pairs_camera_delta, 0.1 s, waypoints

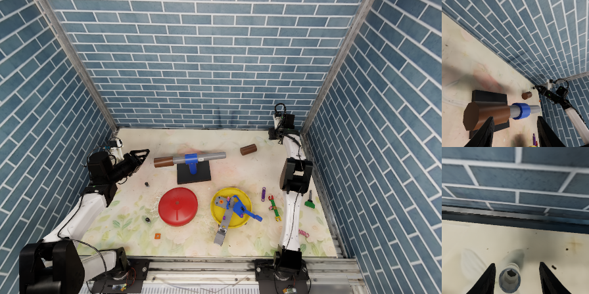R 306 -84 1149, -9 -13 99, 99 -9 8, 47. L -316 32 823, 48 -48 74, 56 -48 -68, 46. Camera 899, 2 -62 -78

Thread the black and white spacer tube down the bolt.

R: position x=-3 y=+10 z=+8 rotation rx=-2.3 ry=-0.7 rz=-0.2 grip=+1 | L: position x=+0 y=+0 z=+0 rotation rx=+0.1 ry=-0.1 rz=+0.0
